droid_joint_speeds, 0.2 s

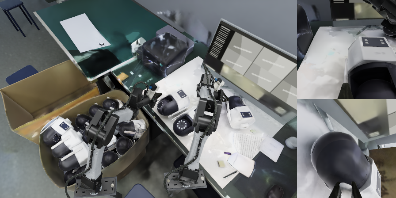R joints -20 128 96 -33 64 -6, 402 -540 116, -13 -91 -40, -41 -32 85, 16. L joints -31 126 75 35 30 7, 462 -146 130, 47 -86 -22, -88 -48 1, 0. Camera -126 -44 981, 55 -3 -83, -7 -100 -1

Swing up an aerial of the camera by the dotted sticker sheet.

[-0.08, -0.49, -0.57, 0.56, -0.25, 0.14, 1.00, 0.00, 0.00, 0.00, 0.00, 0.00, 0.00, 1.00]
